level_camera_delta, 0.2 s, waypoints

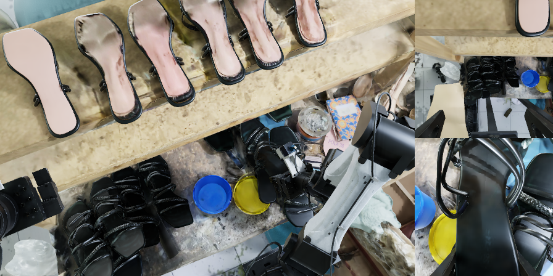R 219 948 270, -44 80 42, 83 18 52, 59. L -289 508 104, -17 91 38, 91 0 41, 95. Camera 1056, 0 92 38, 100 0 0

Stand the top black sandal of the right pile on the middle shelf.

R498497501501499501459
